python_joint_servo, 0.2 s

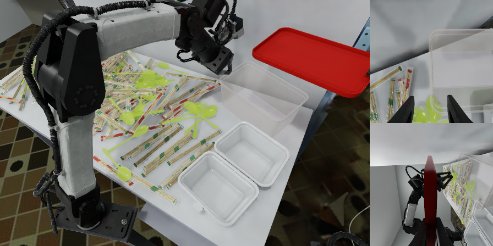R joints -24 65 34 13 -78 74, 297 -261 262, 58 81 -6, -6 -4 -100, 12. L joints -29 117 100 -41 9 9, 441 32 148, 38 -40 -84, -66 -75 5, 41. Camera -82 -5 583, 57 20 -80, 20 -97 -10
right.servo_j([-0.415, 1.129, 0.589, 0.230, -1.359, 1.294])
right.gripper.move(0.012)
left.servo_j([-0.509, 2.048, 1.748, -0.710, 0.164, 0.155])
left.gripper.move(0.041)

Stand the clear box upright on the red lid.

right.servo_j([-0.424, 1.142, 0.596, 0.212, -1.385, 1.270])
right.gripper.move(0.000)
left.servo_j([-0.512, 2.057, 1.757, -0.696, 0.161, 0.149])
left.gripper.move(0.040)
